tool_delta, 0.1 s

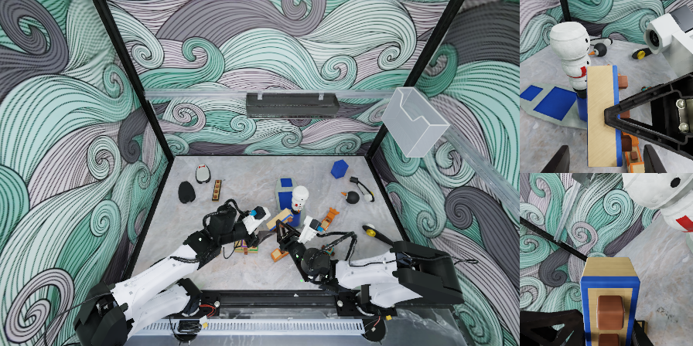R 80 680 353, -43 1 90, 52 82 24, 31. L 29 669 341, 83 37 41, 43 3 -90, 58. Camera 869, 0 75 66, 100 0 0

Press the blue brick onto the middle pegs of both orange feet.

R500500499501500500469 L480504493498493497501
